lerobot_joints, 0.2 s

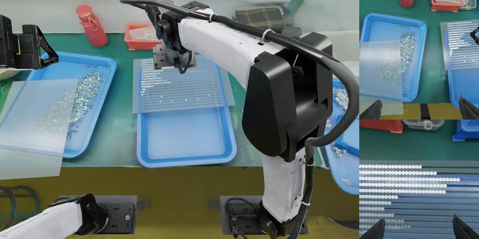R joints 32 125 107 -49 10 24, 454 23 92, 42 7 -91, 11 -99 -2, 79. L joints 14 77 100 -84 7 11, 276 276 311, 49 0 -87, 1 -100 1, 92. Camera 50 1 552, 40 0 -91, 0 -100 0
{"right_j1.pos": 31.8, "right_j2.pos": 125.1, "right_j3.pos": 106.7, "right_j4.pos": -48.7, "right_j5.pos": 10.1, "right_j6.pos": 24.4, "right_grip.pos": 86, "left_j1.pos": 13.5, "left_j2.pos": 77.3, "left_j3.pos": 99.5, "left_j4.pos": -84.2, "left_j5.pos": 7.3, "left_j6.pos": 11.3, "left_grip.pos": 100}

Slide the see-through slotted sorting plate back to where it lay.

{"right_j1.pos": 29.3, "right_j2.pos": 131.1, "right_j3.pos": 116.3, "right_j4.pos": -44.4, "right_j5.pos": 13.9, "right_j6.pos": 22.3, "right_grip.pos": 87, "left_j1.pos": 13.5, "left_j2.pos": 77.3, "left_j3.pos": 99.5, "left_j4.pos": -84.2, "left_j5.pos": 7.3, "left_j6.pos": 11.3, "left_grip.pos": 100}
